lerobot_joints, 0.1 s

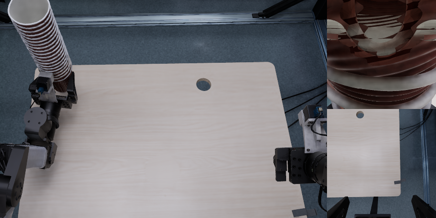R joints -12 76 97 -84 -6 -12, 272 -349 315, 47 1 -88, 2 -100 1, 95. L joints -8 140 73 74 0 -1, 609 223 117, 98 -14 11, -14 -99 0, 78. Camera -10 -19 1091, 46 -5 -89, -3 -100 4
{"right_j1.pos": -12.2, "right_j2.pos": 75.7, "right_j3.pos": 97.5, "right_j4.pos": -84.1, "right_j5.pos": -6.0, "right_j6.pos": -12.2, "right_grip.pos": 100, "left_j1.pos": -8.3, "left_j2.pos": 140.3, "left_j3.pos": 72.8, "left_j4.pos": 73.6, "left_j5.pos": 0.1, "left_j6.pos": -0.5, "left_grip.pos": 82}

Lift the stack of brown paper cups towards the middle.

{"right_j1.pos": -12.2, "right_j2.pos": 75.7, "right_j3.pos": 97.5, "right_j4.pos": -84.1, "right_j5.pos": -6.0, "right_j6.pos": -12.2, "right_grip.pos": 100, "left_j1.pos": -8.7, "left_j2.pos": 140.6, "left_j3.pos": 72.7, "left_j4.pos": 73.3, "left_j5.pos": -0.6, "left_j6.pos": -0.7, "left_grip.pos": 81}
